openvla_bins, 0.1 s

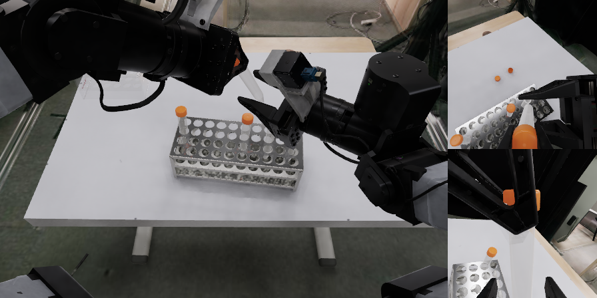R 44 -88 463, -81 -42 42, 51 -85 13, 44. L 13 -113 404, 59 -10 80, 75 44 -49, 20. Camera 549, 0 -59 -81

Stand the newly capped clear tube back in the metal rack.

131 129 126 128 128 128 120 123 126 136 122 118 131 21
